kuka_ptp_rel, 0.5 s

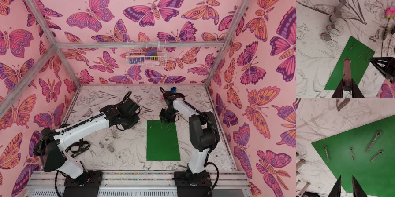R joints 17 105 78 -58 -16 39, 322 -158 82, -2 28 -96, -37 -90 -25, 18. L joints -49 91 78 -49 -6 -79, 269 18 180, 37 -29 -88, 44 -78 45, 13. Camera -126 -62 882, 63 1 -78, 0 -100 -1

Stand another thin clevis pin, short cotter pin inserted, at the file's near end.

R: PTP_REL {A1 -1.35, A2 6.81, A3 0.99, A4 1.68, A5 7.73, A6 9.05}
R: GRIP(18.1)
L: PTP_REL {A1 0.71, A2 7.40, A3 10.85, A4 -13.88, A5 0.15, A6 -15.91}
L: GRIP(0.0)
